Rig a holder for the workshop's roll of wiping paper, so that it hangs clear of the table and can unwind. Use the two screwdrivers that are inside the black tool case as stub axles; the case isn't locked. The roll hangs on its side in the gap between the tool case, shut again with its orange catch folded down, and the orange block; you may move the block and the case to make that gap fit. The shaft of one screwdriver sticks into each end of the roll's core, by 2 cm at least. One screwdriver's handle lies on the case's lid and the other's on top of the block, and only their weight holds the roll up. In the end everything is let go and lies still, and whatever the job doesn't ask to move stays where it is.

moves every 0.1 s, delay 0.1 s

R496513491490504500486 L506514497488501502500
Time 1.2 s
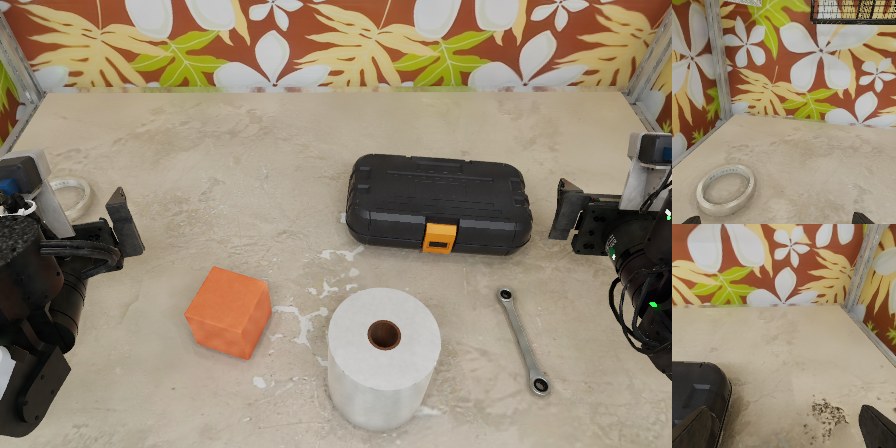C549 R584604358511521597599496490094 L426603349480514597598498521093

R491525482480508500486 L511529493477502503500
R481521479478508501482 L519523493474505503500
R475514479479507502489 L521516493475505503500
R472512477479507502491 L523514491474505503500
R470511475479506502500 L525514489473506504500
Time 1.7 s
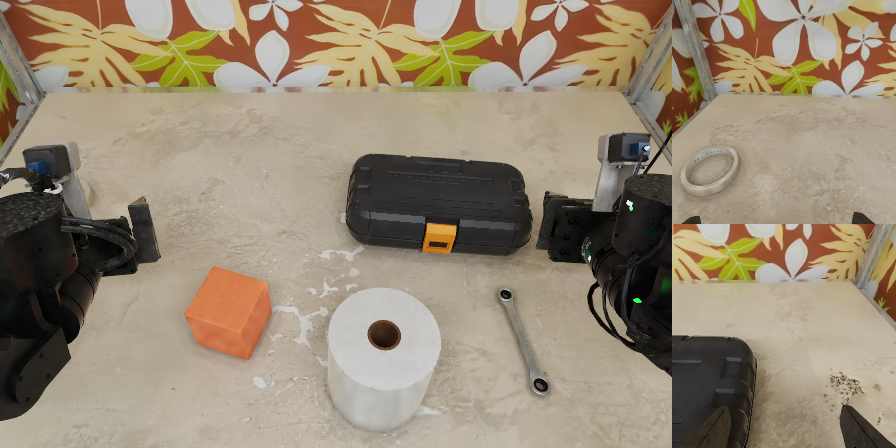C549 R574606354511536593599496490069 L433605348487532594599503513093

R466510474479506502500 L527513487470506504500
R464508474479506502500 L529511485469507504500
R460509475479504503500 L530509479468508504500
R459511476480503503500 L530509474466509505500
R466518478481502501500 L530511466463511505500
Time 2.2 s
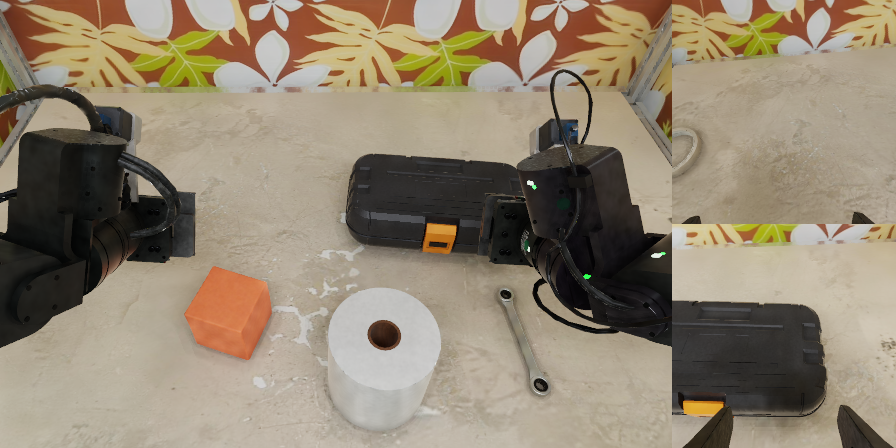C549 R553605348504556583600501494066 L447604347497558581600508498093

R471519480484502500500 L529512461461512505500
R481515486489502499500 L525510453461512505500
R485510491493501498500 L523508448461512505500
R493505495496501498500 L520506444462512504500
R498502497 L518504442463512504500
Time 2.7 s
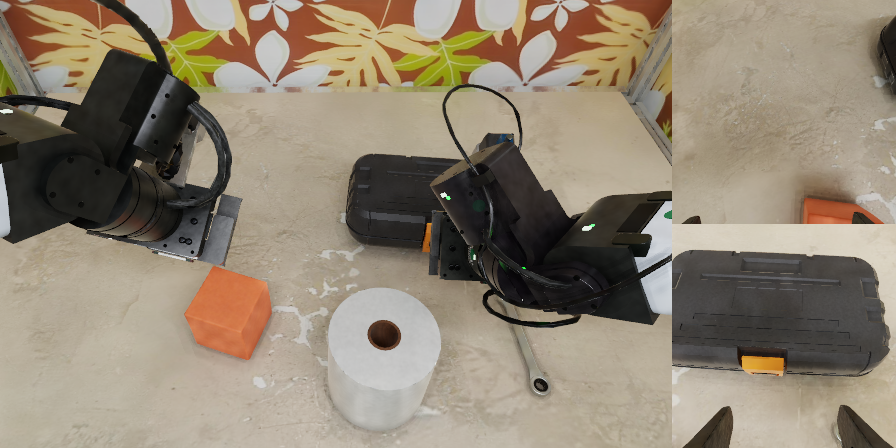C549 R540610343502568573600501497066 L461603337506586551597507477093

R501500498 L515503446467511504500
L514501451470510504500
L511500464478507504500
L509499476485505503500
L504499484491503503500
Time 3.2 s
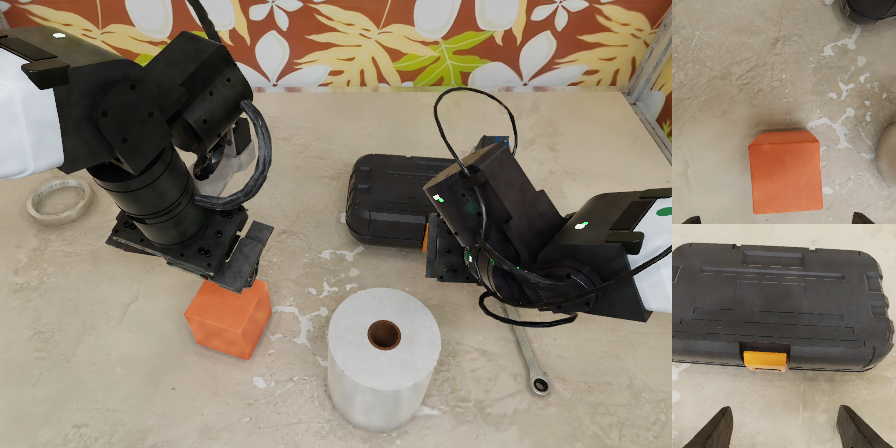C549 R540611342502569572600501496066 L469603323508598520593500462093

L500499489494501502500
R502500500 L498498492496500502500
L498498494497500501500
L499498496
L499498496
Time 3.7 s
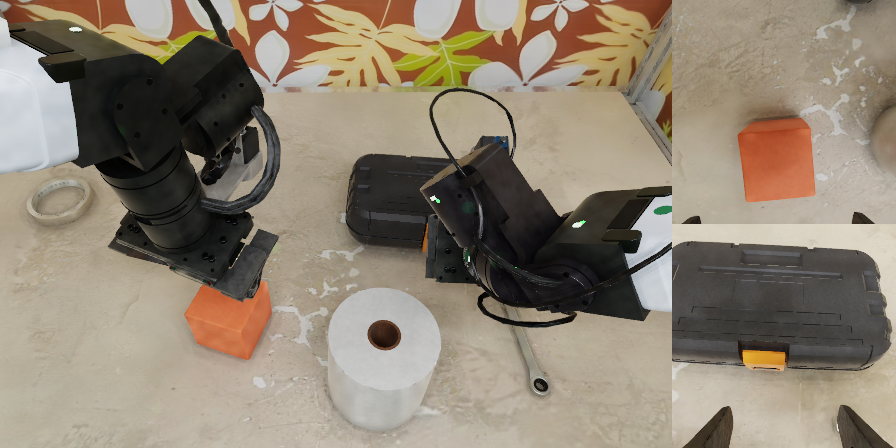C549 R540611342503569572600500495066 L469603321507599515592500460093

L500498497
L499499497
hold
hold
hold
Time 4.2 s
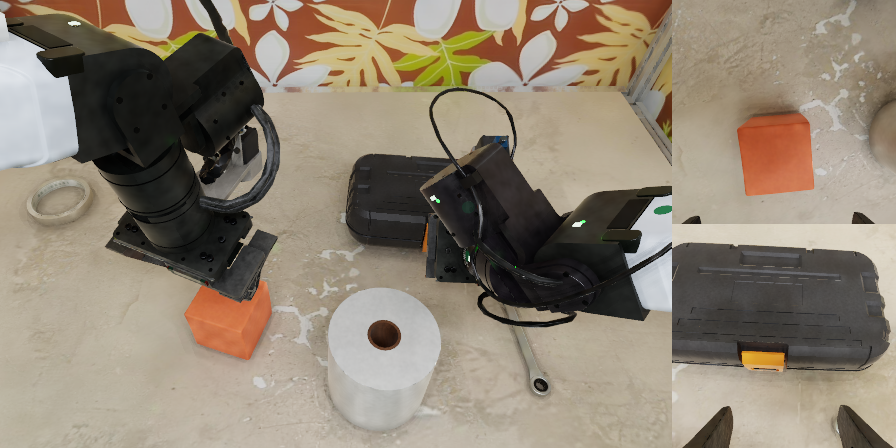C549 R540611342504569572600500495066 L469602320506599513592499460093

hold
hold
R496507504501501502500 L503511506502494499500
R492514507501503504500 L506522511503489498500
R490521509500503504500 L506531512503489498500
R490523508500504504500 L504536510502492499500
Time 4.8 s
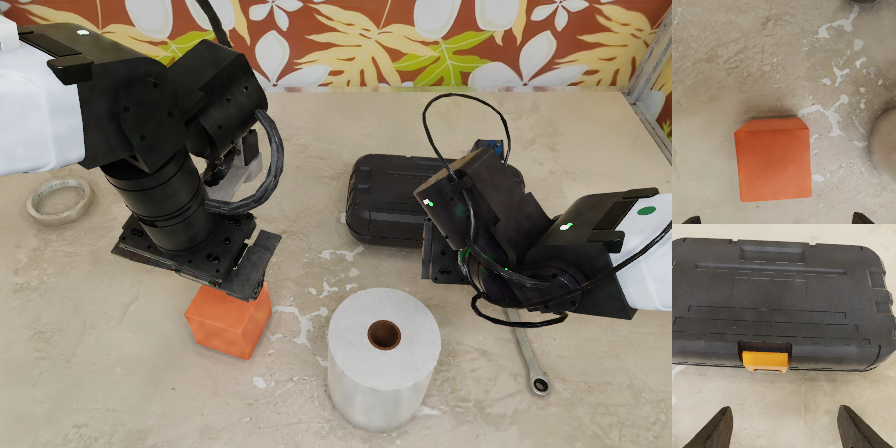C549 R539614343504570571600500494066 L470605321507599514594498465093

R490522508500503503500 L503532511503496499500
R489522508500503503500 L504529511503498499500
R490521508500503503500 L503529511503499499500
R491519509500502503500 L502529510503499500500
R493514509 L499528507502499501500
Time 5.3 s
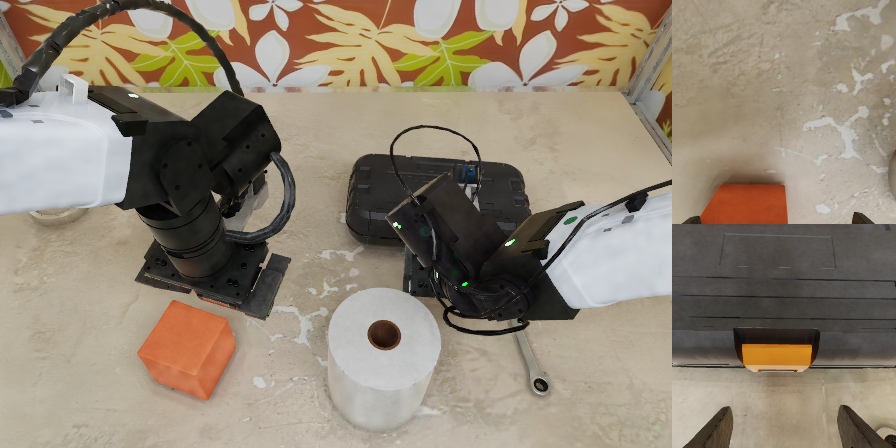C549 R536625345507573568600499491066 L471617322507599513595498469093

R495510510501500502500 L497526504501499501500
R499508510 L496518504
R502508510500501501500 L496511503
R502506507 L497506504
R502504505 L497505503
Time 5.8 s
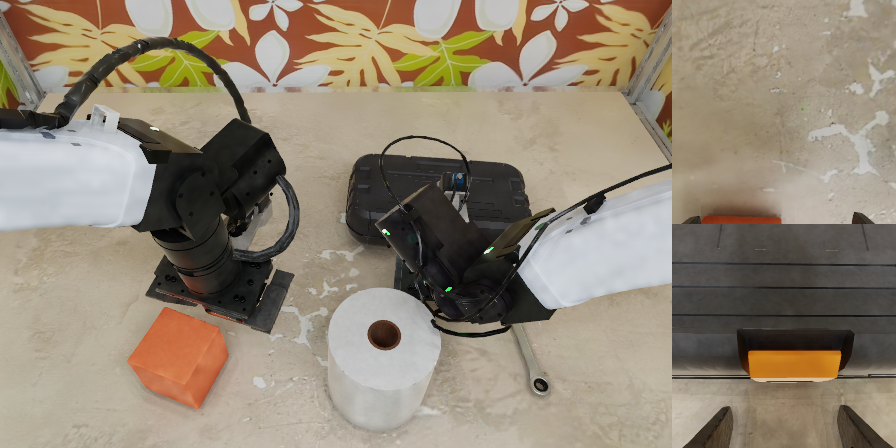C549 R535629347507573568599500490066 L472623323506599513595498469093

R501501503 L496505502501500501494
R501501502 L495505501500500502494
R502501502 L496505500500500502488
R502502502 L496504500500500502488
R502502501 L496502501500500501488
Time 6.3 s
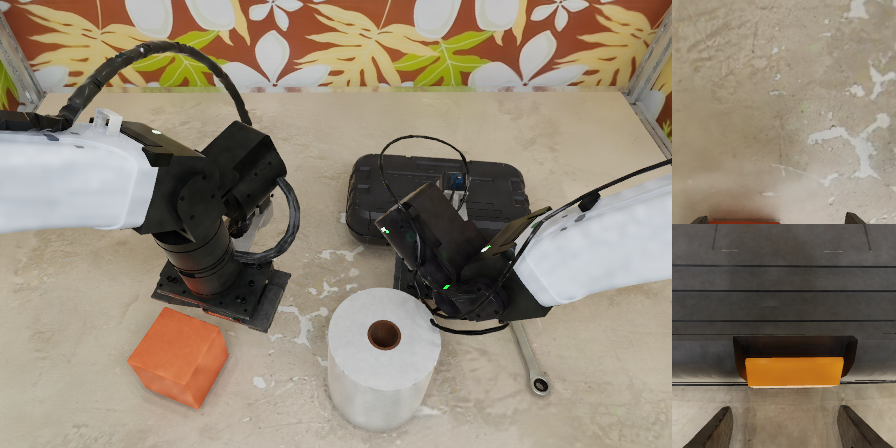C549 R535629348507572568599500489066 L472624323506599513595498469081

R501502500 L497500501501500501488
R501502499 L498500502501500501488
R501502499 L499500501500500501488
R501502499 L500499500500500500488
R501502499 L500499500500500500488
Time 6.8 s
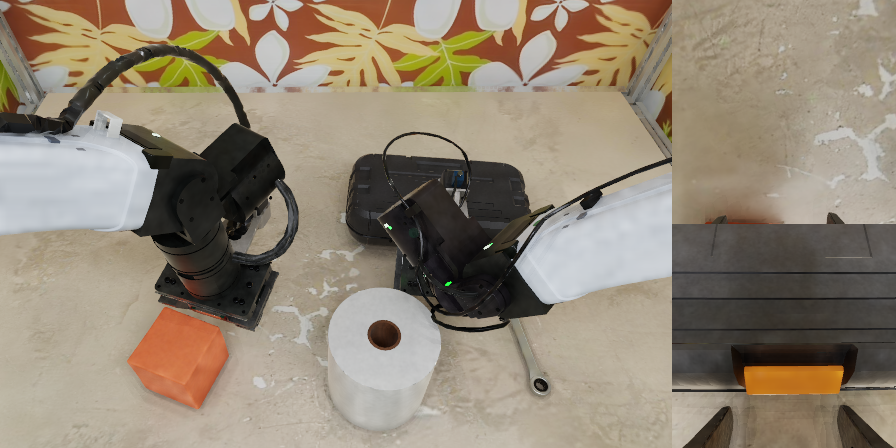C549 R535629348507573568599501490066 L471625323505599514595499470059

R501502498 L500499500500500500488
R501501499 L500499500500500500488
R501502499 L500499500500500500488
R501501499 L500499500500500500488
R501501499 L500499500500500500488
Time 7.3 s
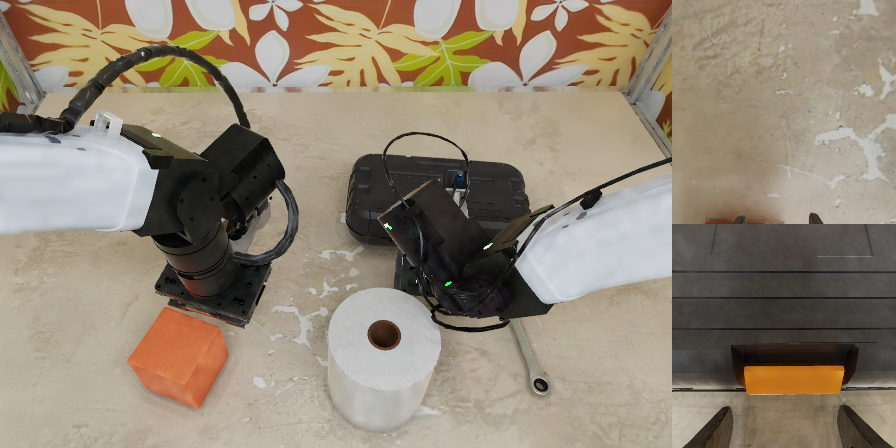C549 R535630348506573568600500490066 L471625323505599514595499470037

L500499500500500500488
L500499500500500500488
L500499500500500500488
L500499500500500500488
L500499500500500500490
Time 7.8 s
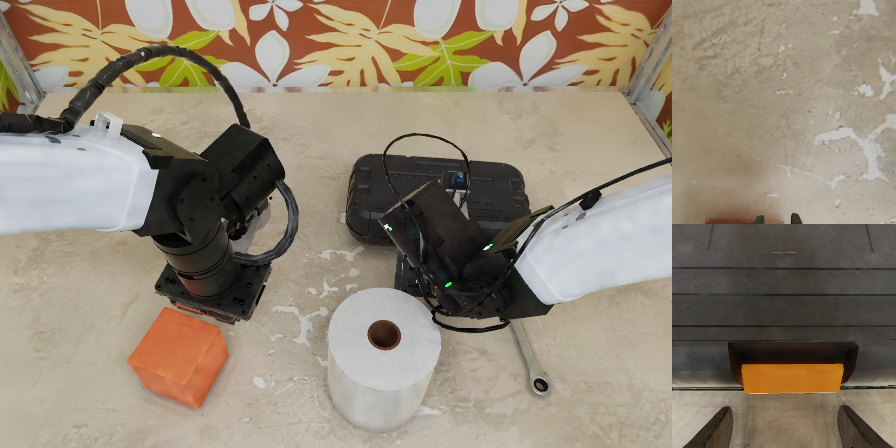C549 R535630348507573568600500490066 L471625323505599514595499470015

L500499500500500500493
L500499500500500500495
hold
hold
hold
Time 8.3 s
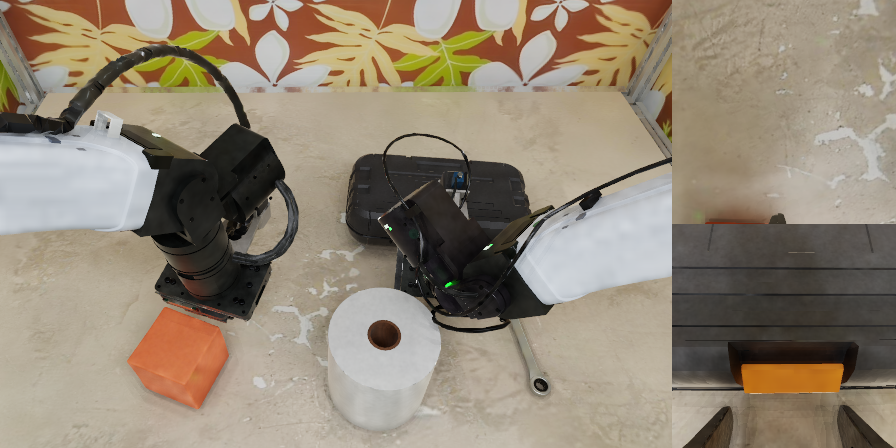C549 R535630348507573568600500490066 L471625323505599514595499470000

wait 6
R500500502500499500494 L497486496498501501509
R500499505500499500494 L494473490496501503509
R500499508500499500493 L488463483496502502540
R500499510 L483461476497503502539
R498499510500499501494 L472467463497505501540
R496497511 L466473455496506501540
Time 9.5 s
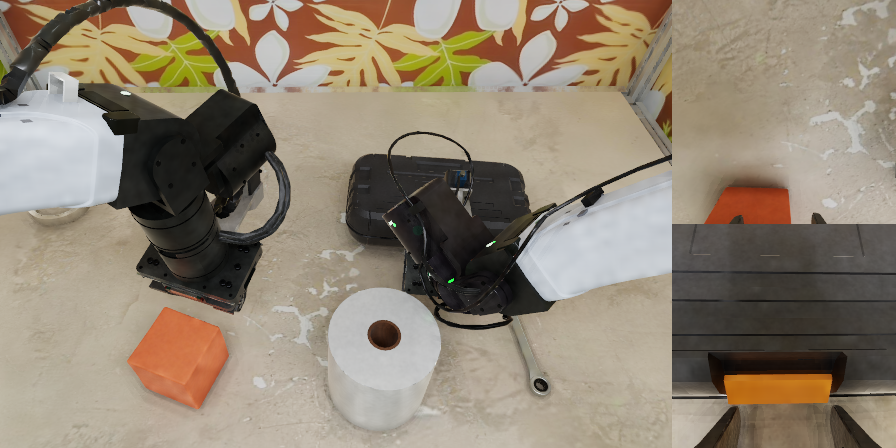C549 R537631349508574567599499490056 L468613321505599514595500468048

R494495511502499502494 L467481456497505501539
R494495511 L471488457496505501521
R494496510502499502494 L480494468496504501506
R494495510502500502495 L486497478497502500500
R494495509502500502488 L492501486497501499500
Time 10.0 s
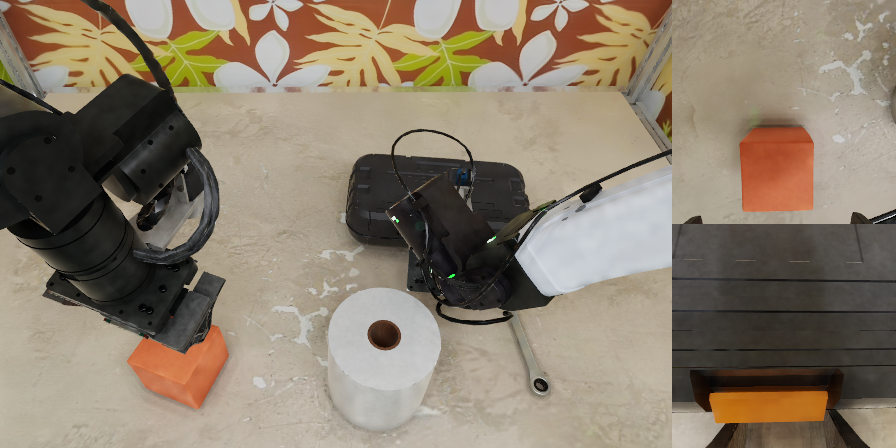C549 R538631350508574567599498490047 L458603309506599516593500464091

R494494509502500502488 L496505489497501499500
R495494509502500502488 L499506491497501499500
R495494509503500502488 L500506492497501499500
R496494508503500501488 L501506493497501499500
R497493508503501501488 L501506493497501499500
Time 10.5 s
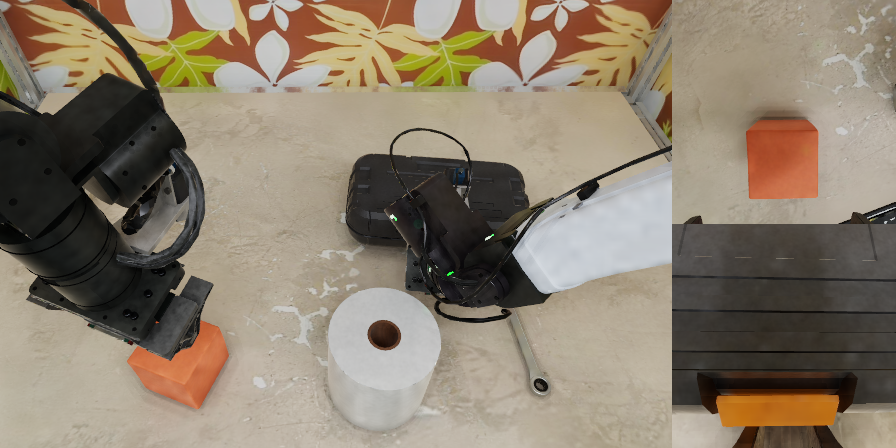C549 R537631350508575566600498490025 L456602307506599516593501463091

R495493508503500502488 L501504494
R493492508504500503490 L501502496
R491492508504499504492 L501501498
R490492507504499504494
R490493506504499504500
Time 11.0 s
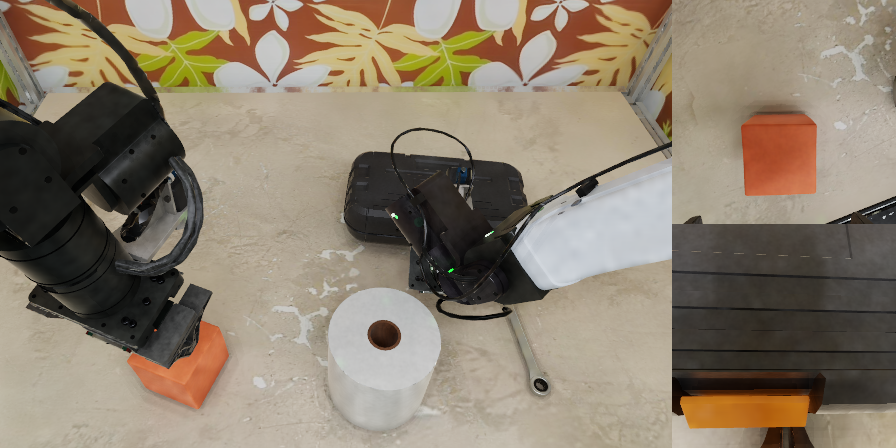C549 R538632351510575566599497489002 L456604306506599514593499463091

R493494504503499503500
R497495503503500502500
R499496503
R499497502
R500497501
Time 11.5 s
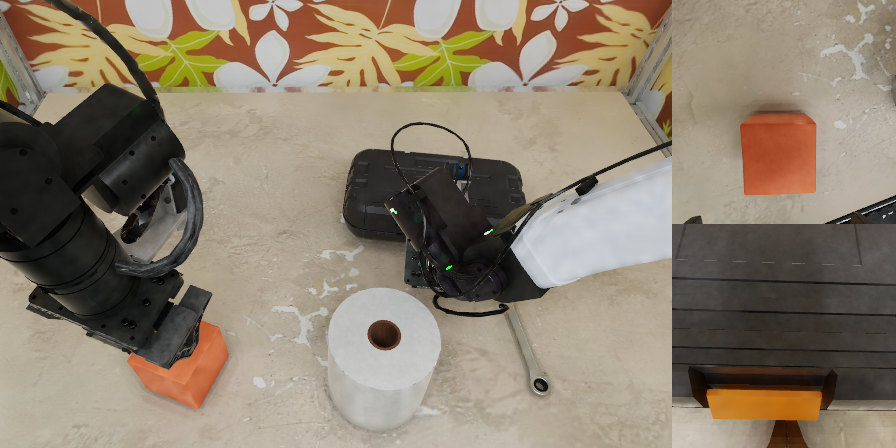C549 R537631352507574567599500490000 L456604306506599513593499463091

R501498501
R502498500
R503500494500501499500
R505501487499502499500
R505502480497502499500
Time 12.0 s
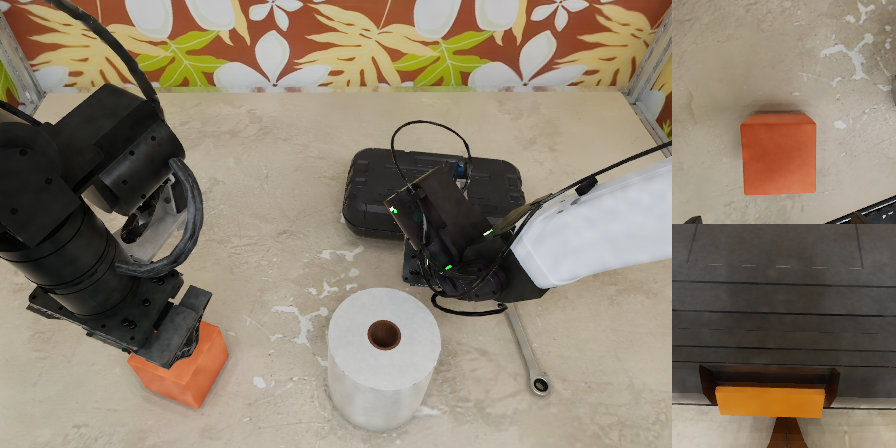C549 R536630353506573568599501490000 L456604306506599513593499463091

R506503472494502498500
R508508465490501496500
R511515460486499494500
R516514463480498492500
R519509468476498491500
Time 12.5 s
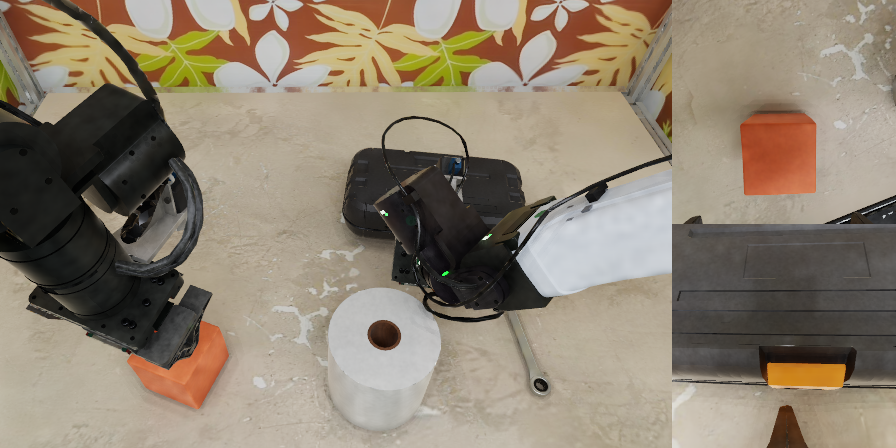C549 R532625350502571570599506490000 L456604306506599513593499463091

R518501472472498493500
R517495474470498495500
R520494474468498495500
R521496471466498495500
R520498476470499495500
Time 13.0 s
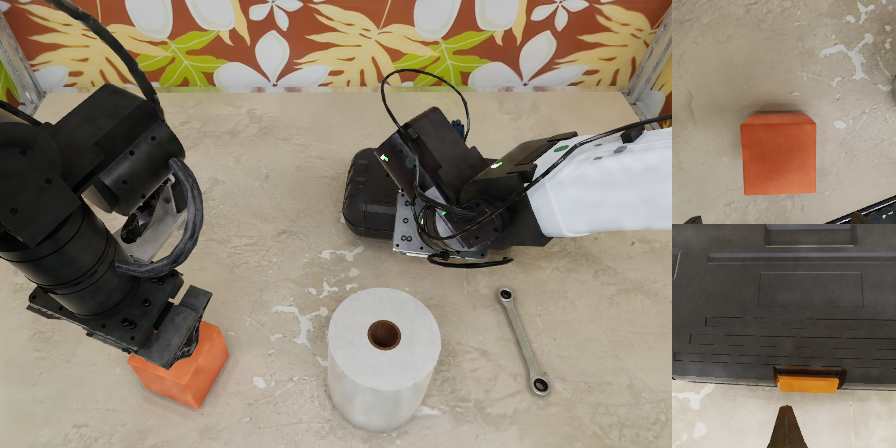C549 R531617352500581559599507490000 L456604306506599513593499463091

R519501481474500495500
R519513476478499493500
R518523470479498492500
R517529465480498491500
R516527468482498492500
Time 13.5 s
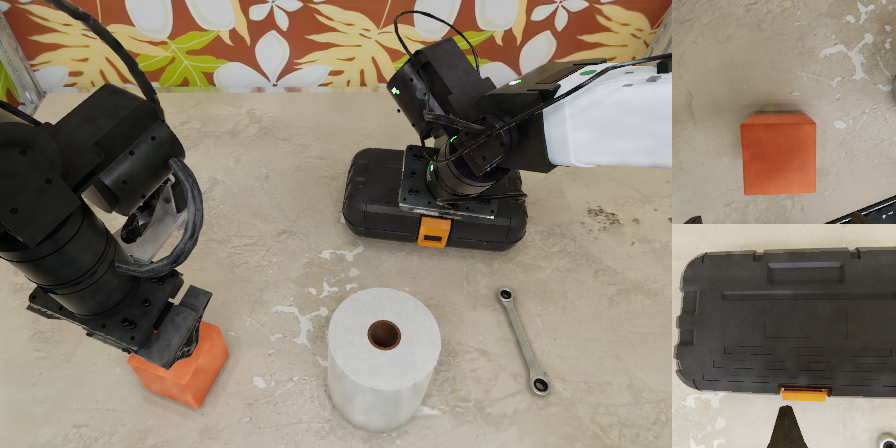C549 R532609356498586552599509489000 L456604306506599513593499463091

R515526470483499493540
R514524471484499493540
R514522473485499493540
R513518477488500494540
R512513482491500495537
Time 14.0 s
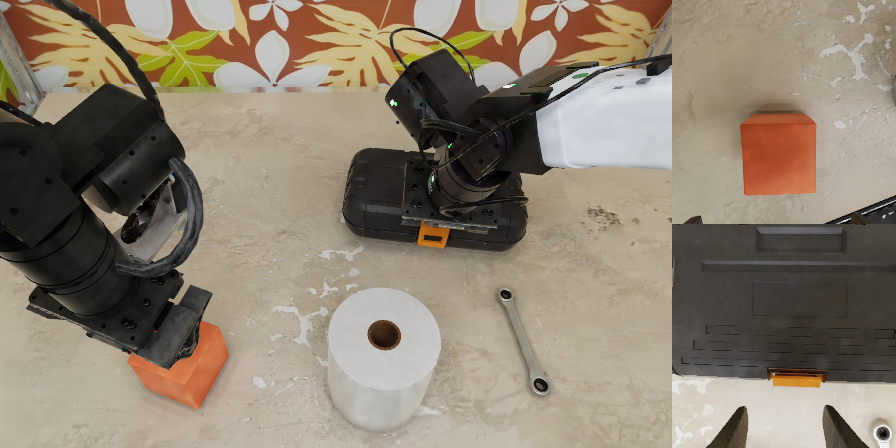C549 R533613352500590544599505490057 L456604306506599513593499463091

R510508487493500496518
R507504492496500497500
R504502497
hold
hold
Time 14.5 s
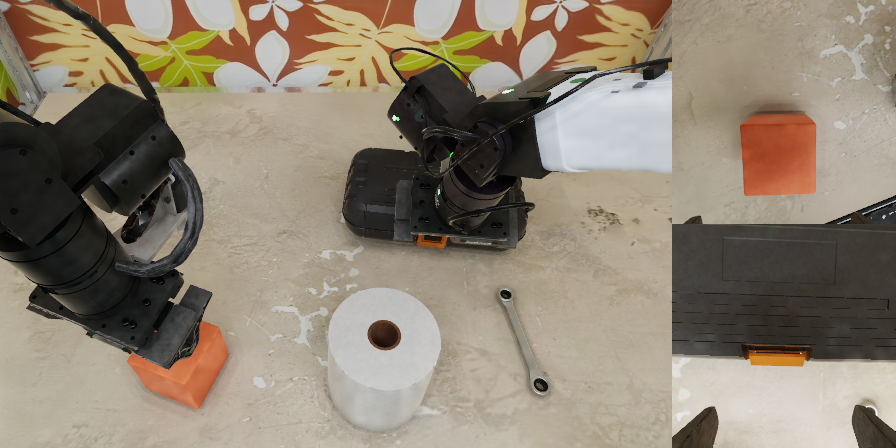C549 R535616348504593538599500490085 L456604306506599513593499463091

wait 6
R500499501
R500499501
hold
hold
hold
R497489488498492499495 L504510506502498499500
R495479474494484497495 L508520512503496498500
R487463460494475497488 L508527513503496498500
R478447451495469500491 L507526513503497498500
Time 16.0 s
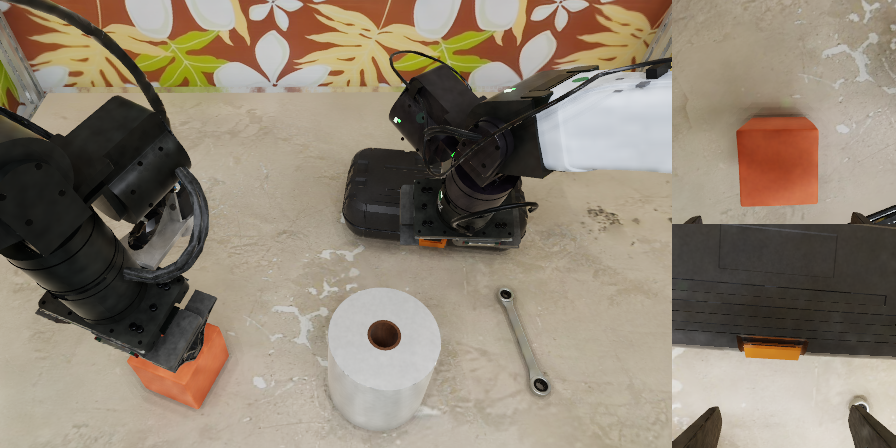C549 R536615345505593535600496496078 L457608306506599513593499463091

R467446445497466503491 L507523512504497498500
R464454442498466503495 L506521512504498498500
R463471435497467502500 L505522511503498498500
R462482432496468501500 L504522511503498498500
R464487435496470502500 L503521507501498499500
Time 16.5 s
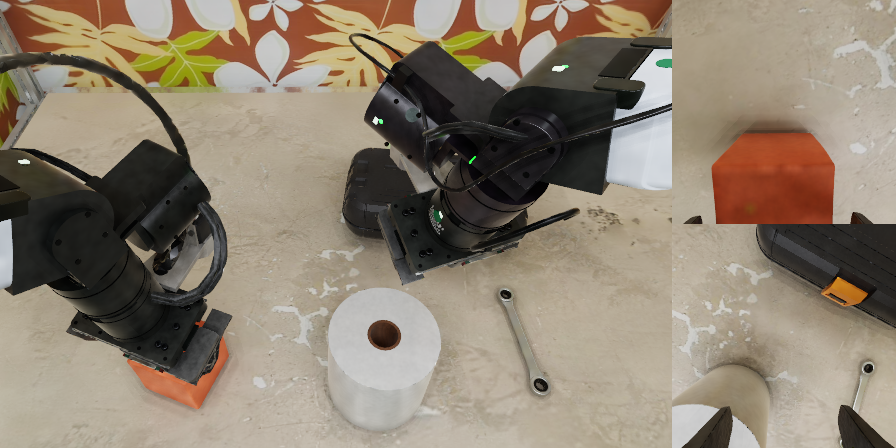C549 R523599326489594534593497537067 L458619308506599513593499464091

R468491438496473502500 L501519504500498500500
R475493447497477502500 L501511503
R479494453497480501500 L501505503
R486495463497485501500 L501500504
R489495470497489501500 L500500503
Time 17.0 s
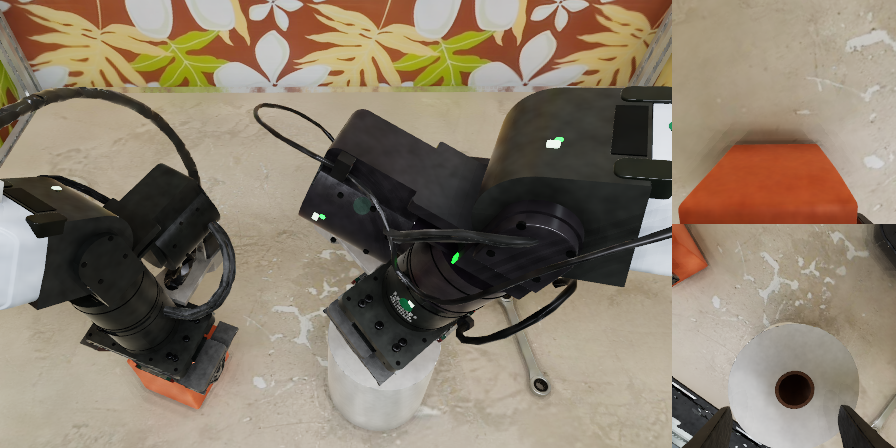C549 R510598305480594527576498565067 L459625309506599513593499464091

R494494480498493502500 L500500501501498500494
R497494486498496502500 L499500501500498500494
R499494490498497502500 L499500500500499500488
R499494491498498502500 L499500500500499500488
R499494491498498502500 L499500500500499500488
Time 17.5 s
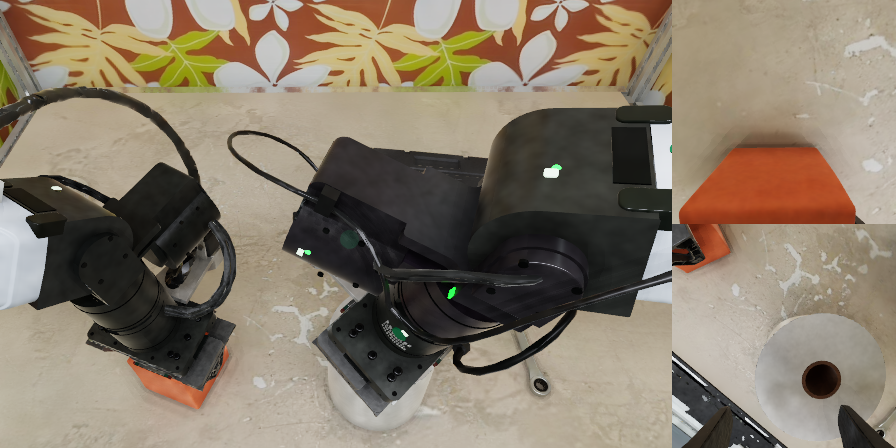C549 R508598301478594525572498570067 L459625309506599513593499464080

R499494491498498502500 L499500500500499500488
R499494493498498502500 L499500500500499500488
R500495495 L499500500500500500488
R500497498 L499500500500500500488
R499498499 L499500500500500500494
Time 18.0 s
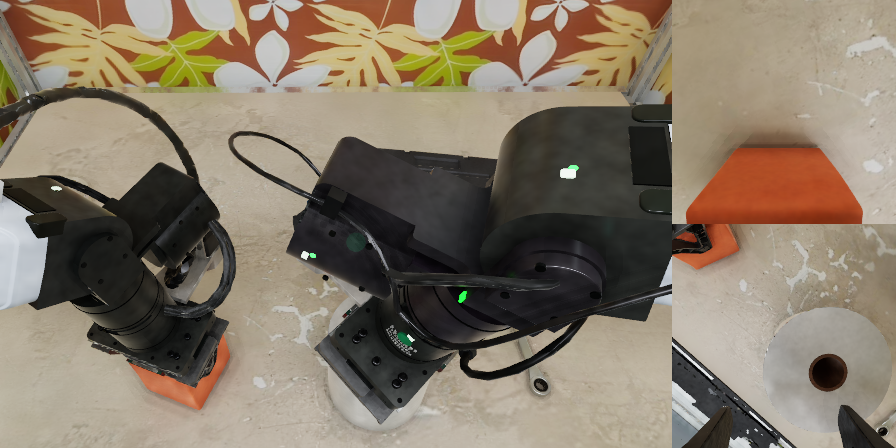C549 R508597299477595523571500571067 L459625309506599513594499465069

L500500500500500500494
L500500500500500500494
R499499501 L500500500500500500504
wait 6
R496509504501500501500 L500485500499501501500
R492518508501499502500 L499469500498501502500
R492523509 L506460524500499500500
R495526508 L513457547503498499500
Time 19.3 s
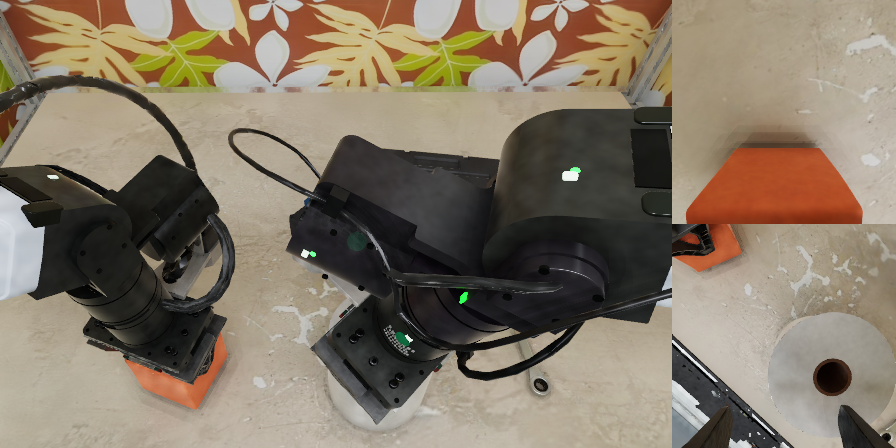C549 R507597299474594523569501572067 L459621310506599512594499466069

R496525507 L513468563502496499500
R497524507 L511479566499496501500
R500523507499502498500 L506487567498496501500
R503522508498502497500 L504490568499496500500
R503518507498502497494 L500495568499496500500
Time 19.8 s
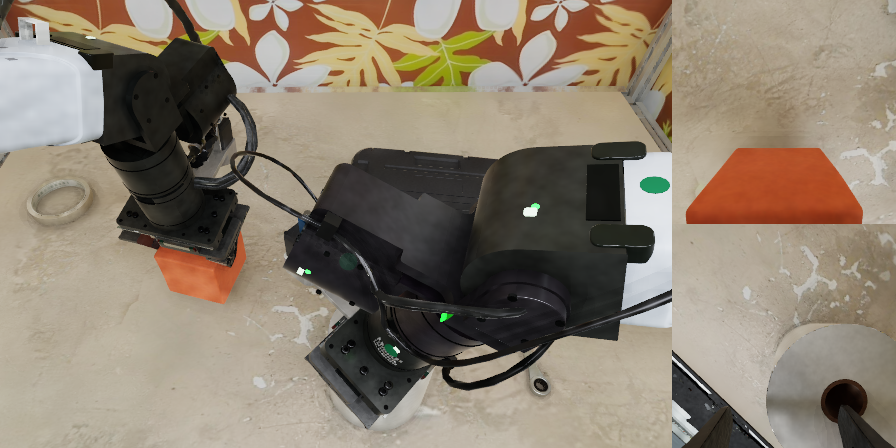C549 R505603300473594523569501573067 L463611337505599516597499476069

R503516505499501497494 L498498568499496500500
R503513502499501498494 L494505565498496500500
R503513502 L491510561498497500500
R504513501499501497500 L491516549498498500500
R504512502499501497500 L492520541499498500500
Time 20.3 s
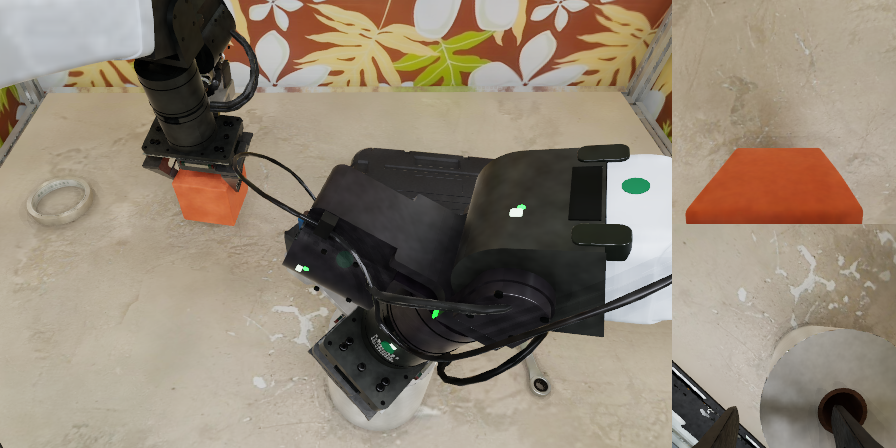C549 R505604302474594523569501572059 L460613366503599517599499486069

R503510502 L497523523
R502507502 L500523512
R501503501 L503518505
L503516503
L503516501499502499500
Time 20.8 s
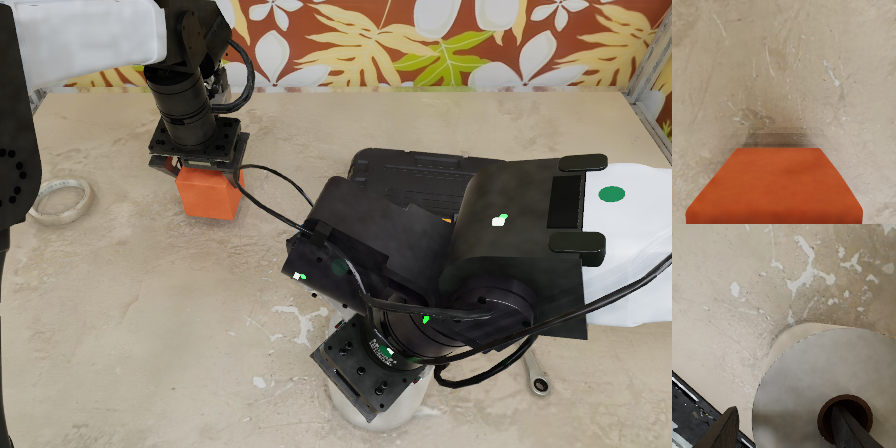C549 R506607302476594523570500572059 L457620373502599516599500489069

L503514500
R501500500500500500494 L503511501
R501500500500500500494 L503509501
R500499500500500500488 L503506502
R500499500500500500488 L503506502
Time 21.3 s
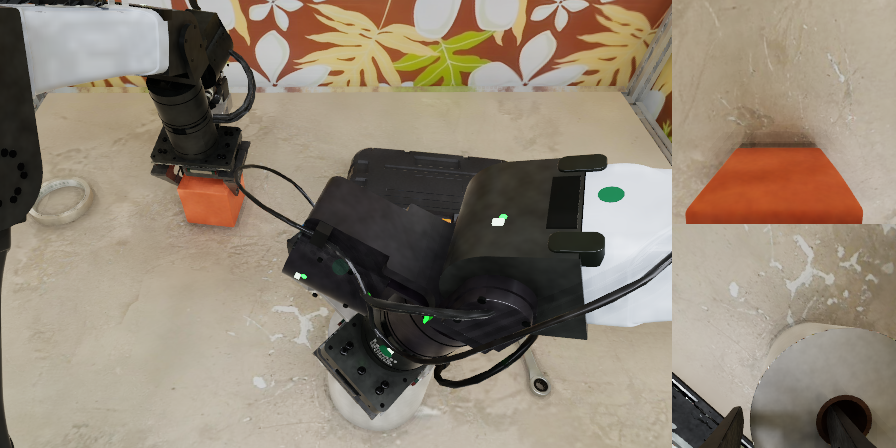C549 R506607302477594523570500572051 L457623373502599515599500489069

R500499499500500500488 L502506502
R500499499499500500488 L502506501
R500499499499500500494 L502505501
R500499499499500500494 L502503501
R500499499500500500494
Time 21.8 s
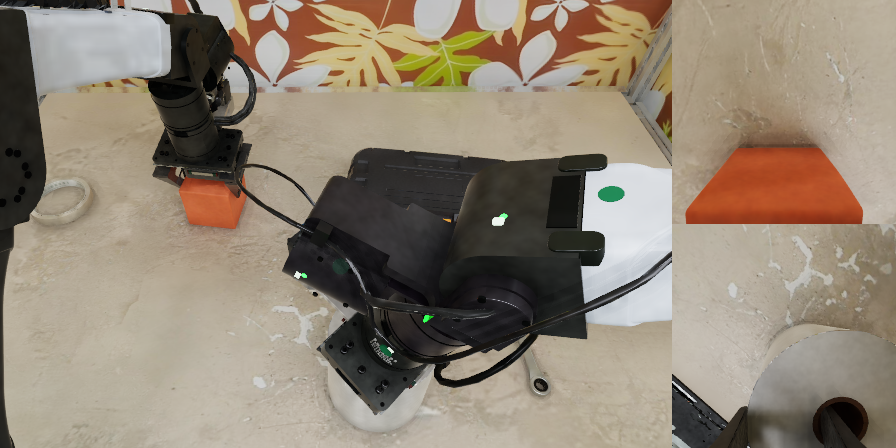C549 R506607302477594523570500571045 L457625373503599515599499488069

R500499499500500500504
hold
hold
R499487497498500502500 L501500501499500500524
R498474495496500503500 L501500501500500500524
R491467497495501514500 L500499500500500500516
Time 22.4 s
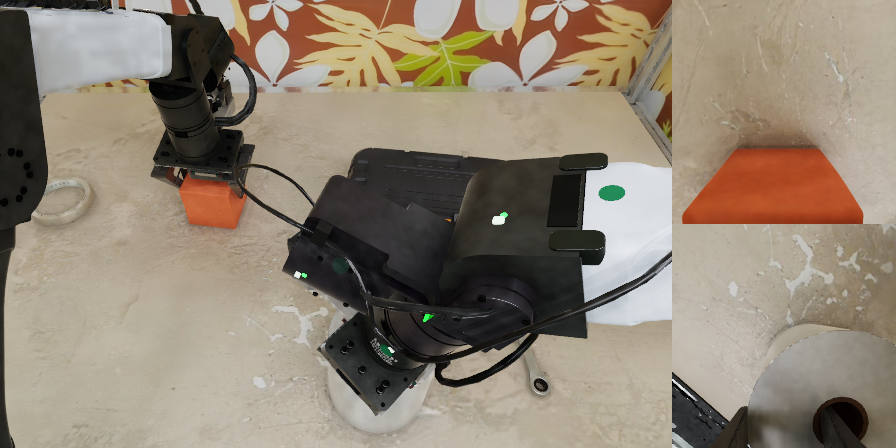C549 R507607302477595522570501572045 L458625373503599514599499487084

R484463503496503524500 L500495500
R485466507495506532500 L499479494499501501500
R484469508495507537500 L498463489497502501500
R484472509494508538500 L503451490499508499500
R482470510493508540500 L507446491502513497500
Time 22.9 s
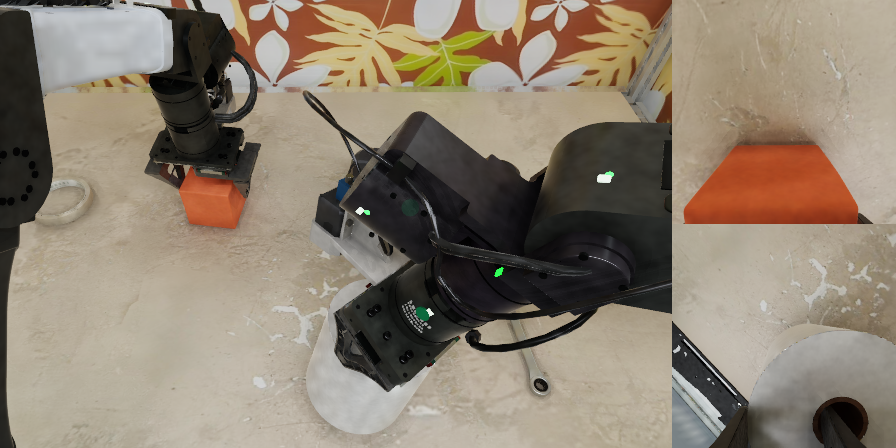C549 R506599302455588515571525566045 L458623373503599512599499486091

R480467513492508540500 L514451486505523494500
R480465514491507541500 L520455483508530492500
R481465515489506540500 L522460479509534490500
R482465516488506540500 L522465477509536490500
R483465518486506538500 L522470479509533491500
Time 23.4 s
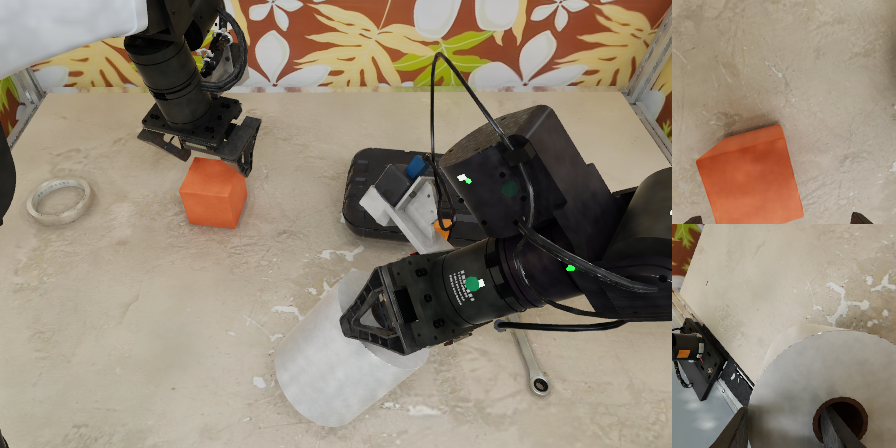C549 R506596307428569511565560547045 L462609369515598515591492459091

R485465520485506537500 L521471482509530491500
R486467522484508535500 L517475486508522494500
R488473522483509532500 L513478489506516495500
R489480519481509529500 L509483492505509497500
R491482519480510528500 L507487493503506497500
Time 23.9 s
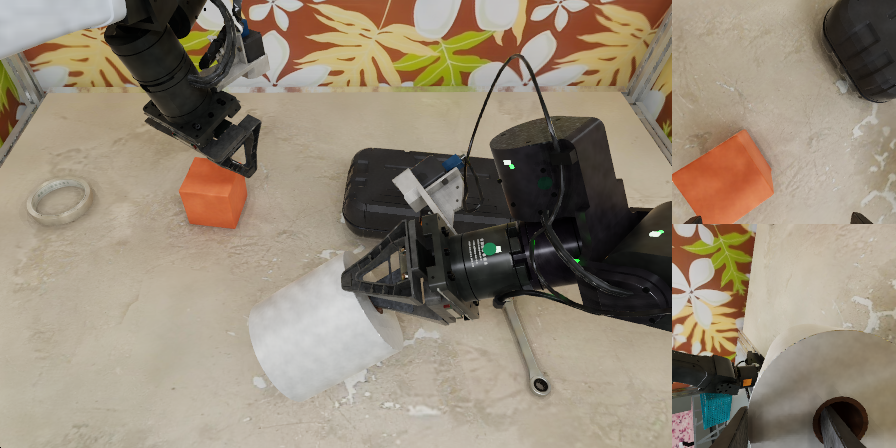C549 R506595314412546509547587517045 L466602365527595516575490435091

R492483518480511527500 L505488493502504498500
R493483517480511526500 L505489494502503498500
R494484515480512525500 L505489494502502498500
R495484515480512524500 L504489494502501498500
R495486514481511524500 L504490494
